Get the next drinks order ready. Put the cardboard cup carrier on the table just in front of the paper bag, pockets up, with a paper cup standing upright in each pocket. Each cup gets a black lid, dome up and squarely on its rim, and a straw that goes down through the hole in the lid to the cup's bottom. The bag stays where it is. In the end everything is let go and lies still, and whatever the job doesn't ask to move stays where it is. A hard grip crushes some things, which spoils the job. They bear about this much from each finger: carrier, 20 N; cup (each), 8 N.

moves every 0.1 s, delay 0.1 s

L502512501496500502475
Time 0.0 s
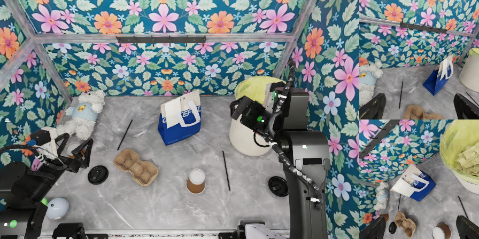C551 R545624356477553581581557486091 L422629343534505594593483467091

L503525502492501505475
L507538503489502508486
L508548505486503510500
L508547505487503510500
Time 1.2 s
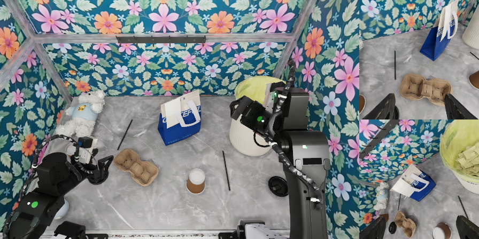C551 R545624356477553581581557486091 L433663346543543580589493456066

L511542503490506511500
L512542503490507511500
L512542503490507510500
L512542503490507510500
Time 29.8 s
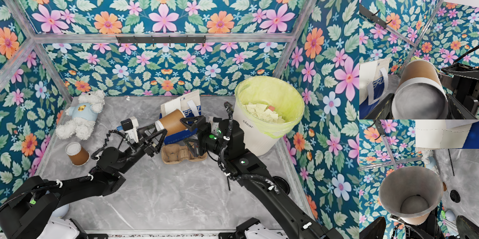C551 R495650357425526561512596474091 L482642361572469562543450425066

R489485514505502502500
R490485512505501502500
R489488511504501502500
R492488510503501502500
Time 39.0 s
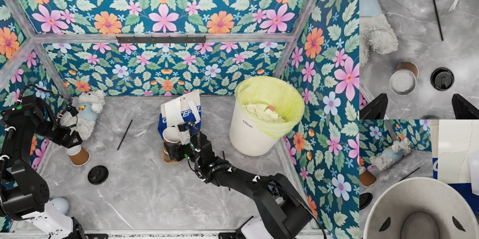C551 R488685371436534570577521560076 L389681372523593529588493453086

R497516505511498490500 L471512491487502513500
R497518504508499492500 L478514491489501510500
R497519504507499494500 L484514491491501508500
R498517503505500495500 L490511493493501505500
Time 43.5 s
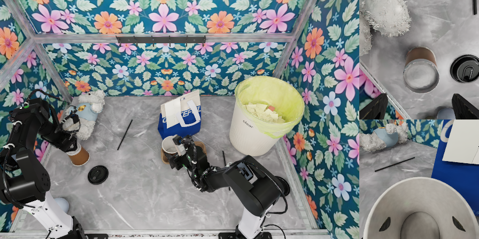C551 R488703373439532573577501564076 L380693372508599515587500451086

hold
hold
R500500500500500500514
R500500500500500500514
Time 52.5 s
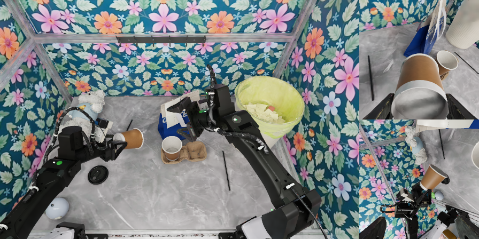C551 R488642360418548533534586462089 L444667364564542564576475440066

L522457511523491485500
L525454509524492483500
L525450509525491481500
L521452508523491482500
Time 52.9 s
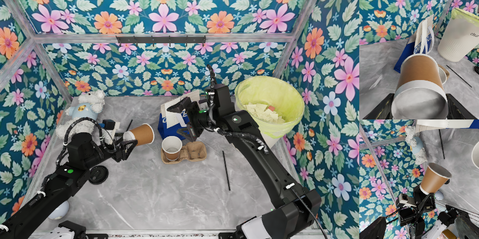C551 R488642360418547533534586462089 L454662363568528568574474438066

L521453507522492482500
L516456507520492483500
L513459506519492484500
L510463504517493485500
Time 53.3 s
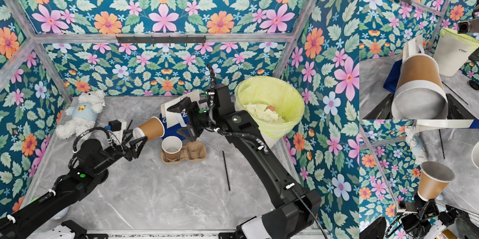C551 R488642360418547533534586462089 L463655363569509572571474435066

L504466504515494487500
L501469503513494489500
L500471502511495490500
L501474501510496491500
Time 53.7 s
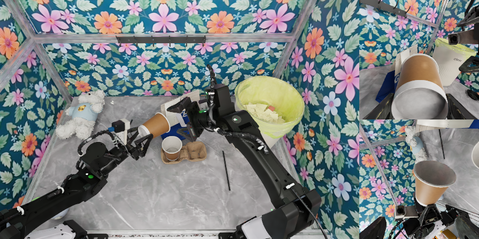C551 R488642360418547533534586462089 L469650363568497573570474433066

L501477500509497491500
L501478500509497492500
L501478500509497492500
L500479500509497492500
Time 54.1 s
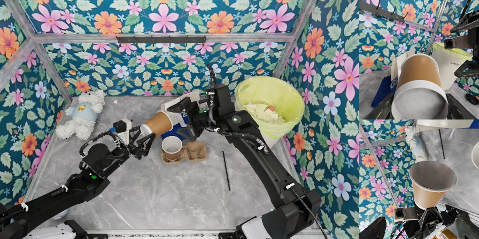C551 R488642360418547533534586462089 L471648362569492572568474432066

L497480501508497493500
L495481501507496493500
L494482501506496494500
L494483501506496494500
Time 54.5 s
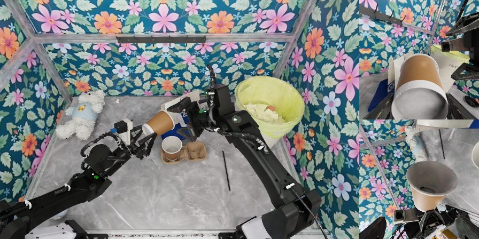C551 R488642360418547533534586462089 L473647362569489572568475431066

L493485501505496495500
L493485501505497495500
L495488501504497496500
L496490500503498497500
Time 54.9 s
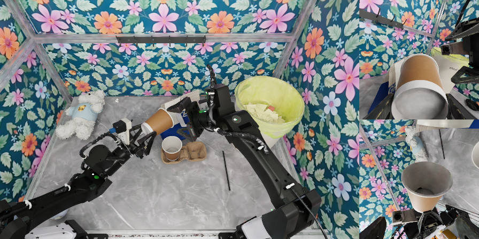C551 R488642360418547533534586462089 L472645362567486572568475431066

L497494499502499498500
L498497499
L499498499
hold
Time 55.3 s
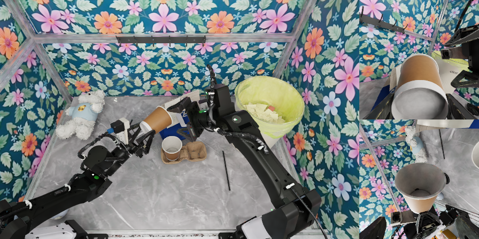C551 R488642360418547533534586462089 L471643362566483573569475432066

hold
hold
hold
hold
hold
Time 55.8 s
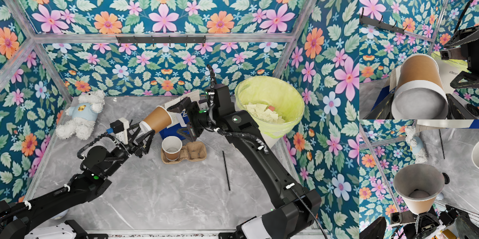C551 R488642360418547533534586462089 L471643362566482573569475432066

hold
R496501503501501500500
R493501506
R487503509502502501500
R483506514502503500500
R479512517501504500500
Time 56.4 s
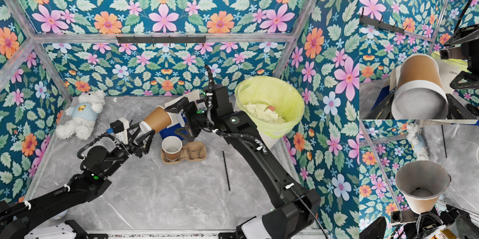C551 R485641360417546532534587464089 L471643362566482573569475432066

R478517519500504499500
R484515517499505499500
R487514517499505499500
R489512515499504499500
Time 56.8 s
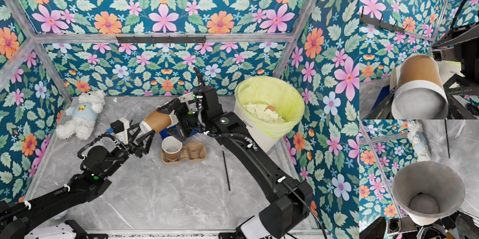C551 R479644361417545532534587465089 L471643362566483573569475432066

R488513515499504499500
R491513513498503499500
R492512512498503499500
R493511511499503498500
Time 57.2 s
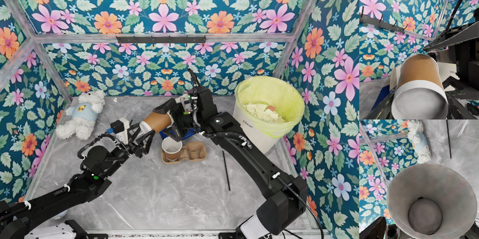C551 R475646363417545532534587465089 L471643362566483573569475432066

R492512511499503498500
R493512511498503498500
R494511511498503498500
R495510510498503499500
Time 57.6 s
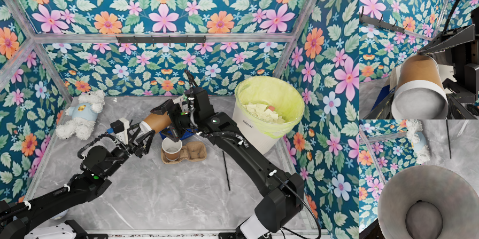C551 R474647363417546532534587465089 L471643362566483573569475432066

R495508509499503499500
R497506509
R498506509499503499500
R499507509499503498500
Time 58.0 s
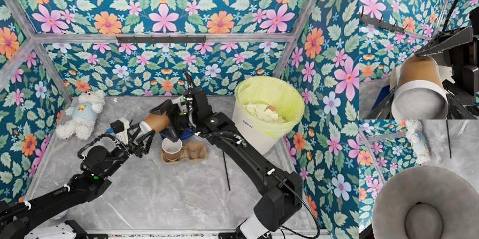C551 R472648363417546532534587464089 L471643362566483573569475432066

R499507509499503498500
R499507509499503498500
R499505507
R500501505
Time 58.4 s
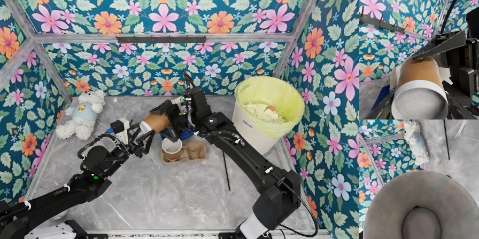C551 R472650365418547532535586463089 L471643362566483573569475432066

R500496502
R500495501
R500496500
R500498500
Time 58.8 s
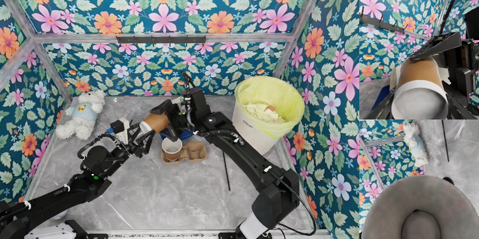C551 R472650366419548533535586462089 L471643362566483573569475432066

hold
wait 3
R500499500500500501495
R500499500500500500495
R500499500500500500495
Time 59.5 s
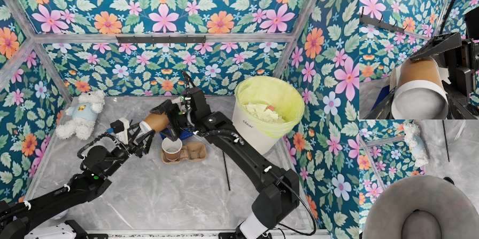C551 R472650366419548534535586462086 L471643362566483573569475432066

R500500500500500500495
R500501500500500500495
R500501500500500500495
R500501500500500500495
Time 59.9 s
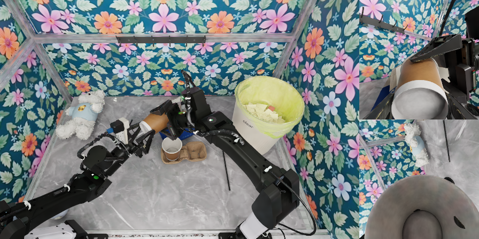C551 R472650366419547534535586463080 L471643362566483573569475432066

R500501500500500500495
hold
hold
hold
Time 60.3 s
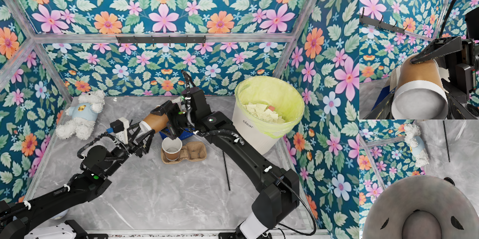C551 R472650366419547534535586463076 L471643362566483573569475432066

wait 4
L500501500500500500526
L500501500500500500526
L500501500500500500514
R500502499
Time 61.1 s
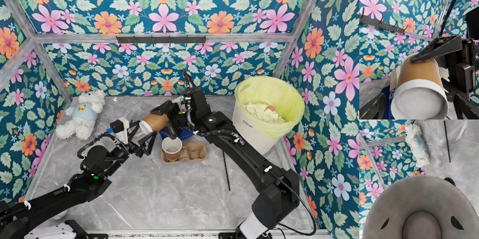C551 R472649366419547534534586463076 L471643362566483573569475432090

R501503499
R501503499
R500502499
hold
hold
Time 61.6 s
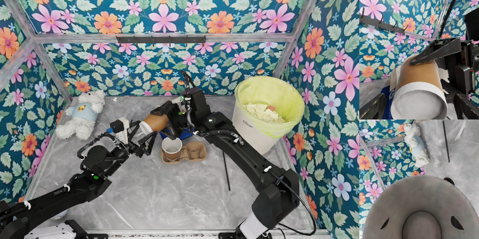C551 R472650366419547534535586463076 L471642362566482573569475432090

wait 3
L500502500
L500502500
L500502500
L500502500
L500502500
L500502500
L500502500
L497505496499501501500
L494508492498501502500
R501499500 L488514485495502504500
L483516480494502505500
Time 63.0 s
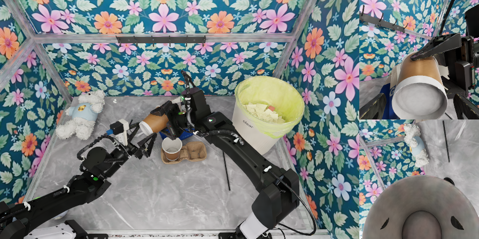C551 R472650366419547534535586463076 L470644360566484573569474432090

R508503504503502497500 L477525480489502509500
R515508507506503494500 L475535483484502512500
R516509507507503493500 L481535489484502511500
R523514507511503490500 L481541489481501513500
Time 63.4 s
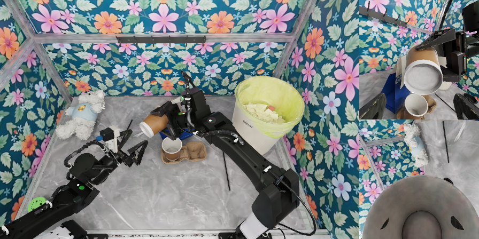C551 R473651366419548534536586464076 L462647355567491574570474433090

R530514508515503487500 L478547489478501515500
R529511507515502488500 L479542490480501514500
R532511508518501487500 L475534491483500514500
R534515507520500485500 L472528492485500514500
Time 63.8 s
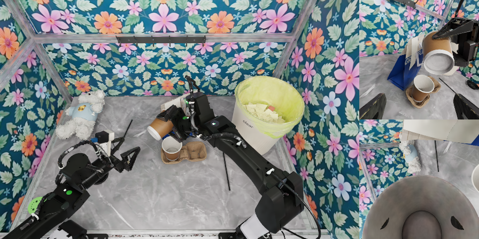C551 R478657367424552539544585470076 L456655353566507575573471438090

R539521507523499482500 L466522494487498515500
R540520508525499482500 L465515494489498515500
R540518509527499482500 L467520492486499517495
R540516510528499482500 L468527489483500517495
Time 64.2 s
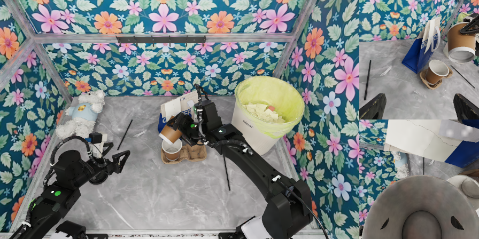C551 R490666368433557547558580486076 L443664353558528577581474448090

R531507510523500486500 L478524489485501514500
R531506511523500487500 L478527487484502514500
R533508511524500486500 L476528487484502515500
R530509509520500488500 L477522490486501513500
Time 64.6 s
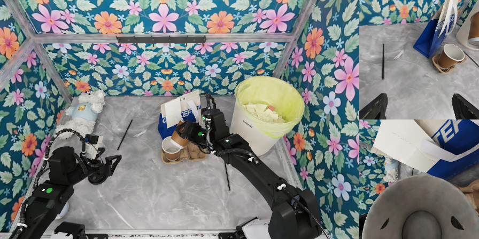C551 R500673369440556557569572502076 L434672352550546573586479454086

R531509509521501487500 L476523489486501513500
R532508510523501486500 L474523488485501514500
R529506508521501488500 L477518490487501512500
R527506510521501486500 L475518489486500513500
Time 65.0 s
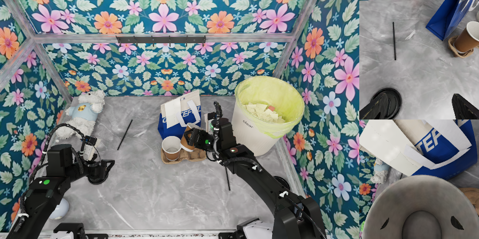C551 R510680370446554565577562513076 L425682351541564565590483460086

R524503512523501485500 L472521488485500515500
R520502511520502487500 L474518490487499513500
R514502510520502485500 L471521489486499514500
R508500511522502483500 L468522488485499516500
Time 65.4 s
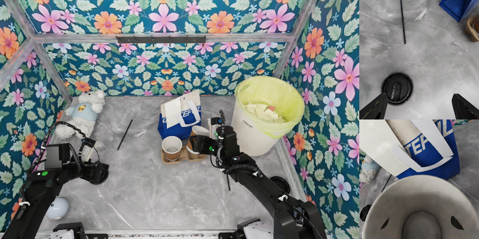C551 R516685371452550572584549522076 L418690349532576556592488464086

R507498510519503486500 L472516491487499514500
R503501510519502484500 L474518491487500513500
R502501512521503482500 L474519492487500513500
R499507511521502480500 L478522495489500511500
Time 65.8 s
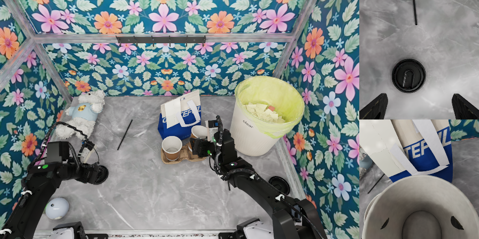C551 R517686373458545579590533529076 L410698347521587545594494467086

R499512510521502480500 L483522498491500509500
R502512510518502484500 L491517501495501506500
R503509510516502488500 L495515502497501503500
R503502509513503493500 L498512500
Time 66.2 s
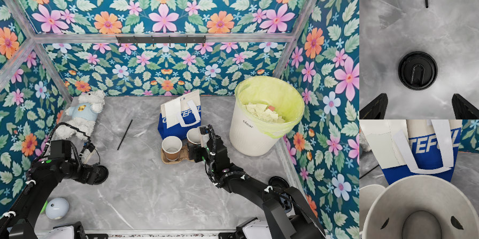C551 R515693374464540584593511535076 L406705348515591538594498467086

R502500507510502496500 L500509500
R503501505507502498500 L500507499
R503504504505502499500 L500507498
R504507503503502499500 L500507497
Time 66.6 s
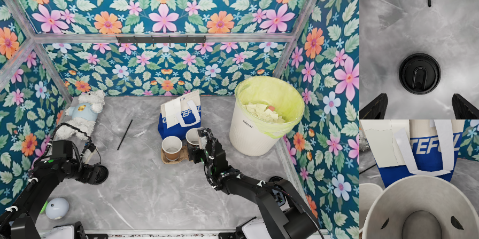C551 R515694376465535587593505535076 L406707349514591539594499467086

R504508502502502499500 L500507496
R504508502502502499500 L500506496
R504506502502502500500 L500506496
R504506501 L500505495
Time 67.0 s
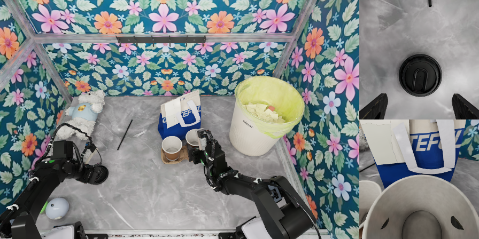C551 R515696376465535587593504536076 L406708349514591539594499467086

R504504501502502500500 L500504495
R504503501 L500504494497500501500
R504503501 L500504494497500501500
R504502501 L500504494
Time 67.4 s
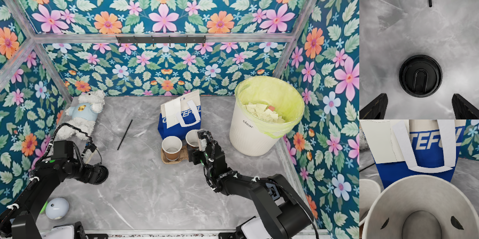C551 R515697376465534587593504536076 L406709349514591539594500467086

R504503501 L500503495
R504503501 L500502496
R503502501 L501502497
R502500501 L501501498
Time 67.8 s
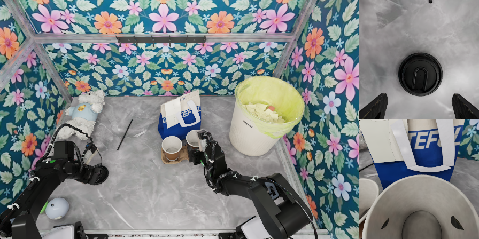C551 R515697376466533588594504535076 L406709349513592538594500467086

hold
hold
hold
hold
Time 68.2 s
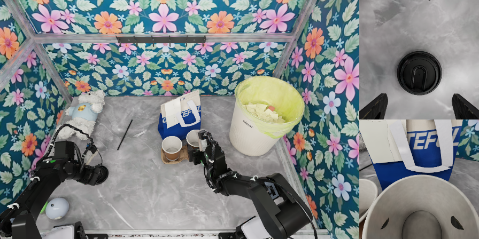C551 R516697377467533588594504534076 L406710348513592537594499467086

R499501501501500501500
R498501501503500502500
R498506500503500502500
R498508499502500502500
R497506500502500502500
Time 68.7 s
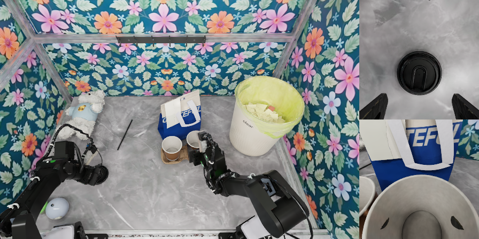C551 R516700377467532589594503534076 L406710348513592537594499467086

R496503500502500502500
R496502500
R497504499
R498505498500499501500
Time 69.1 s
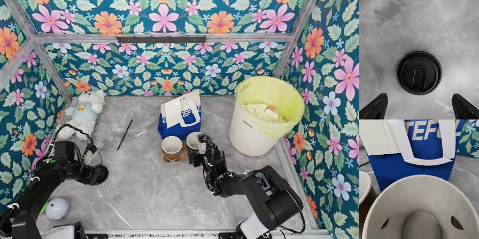C551 R516702377467531589594503533076 L406710348513592537594499467086

R498506498499499500500
R497503498
R497502499
R497501499
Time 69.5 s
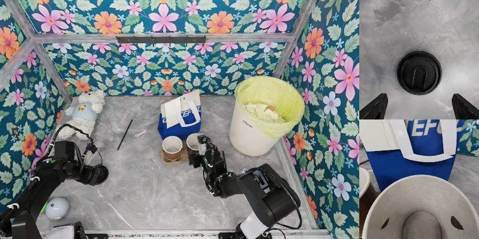C551 R516704376467532589594503533076 L406710348513592537594499467086

R497501499
R497501499
R497501499
R497500499
R498500499
hold
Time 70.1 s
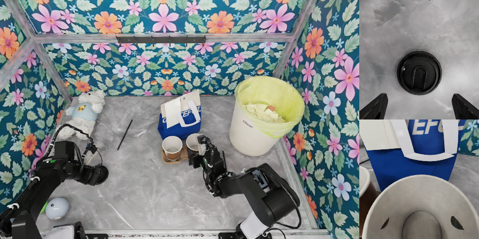C551 R516704376467532589594503534076 L406710348513592537594499467086

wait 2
R499500500500500501515
R499500500500500501515
R500500500500500501509
hold
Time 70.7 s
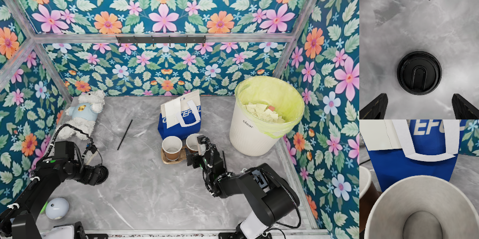C551 R515704376467532589594503534090 L406710348513592537594499467086

hold
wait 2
R502501497 L500502505502500500500
R503502495499501499500 L500505511503499500500
R506502490498501498500 L501512514504499500500
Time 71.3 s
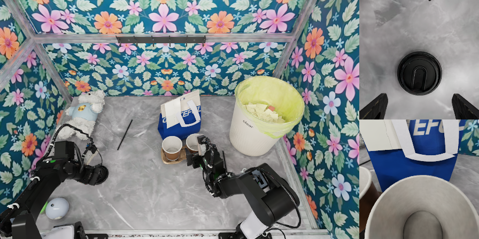C551 R516705376467532589594504534090 L406710349513592537594500467086

R507499486498501498500 L502518514
R510497480496501497500 L502522511
R511496476495501497500 L502522509501500500500
R517503470489500496500 L502519507500500500500
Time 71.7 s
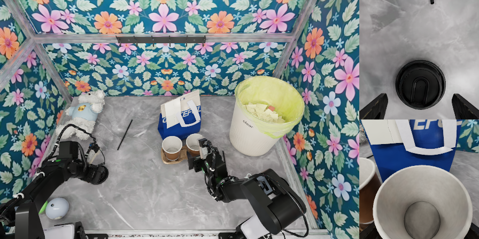C551 R517704371467534588594504534090 L407715352514591538594499467086

R522513464484499495500 L501516504
R518517472484499495500 L501510502
R524521473483500496500 L500508499500500501500
R530524472481501496500 L501508498499500501500
